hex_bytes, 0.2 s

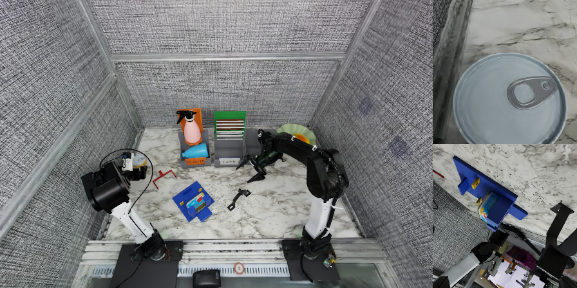R 118 719 443, -76 59 -29, 63 52 -58, 78. L -444 811 547, 4 52 85, 100 -2 -4, 93. Camera 856, -1 75 66, 100 2 0

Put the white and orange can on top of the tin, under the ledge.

80080080080080080029C80A7EE87380081080C00B
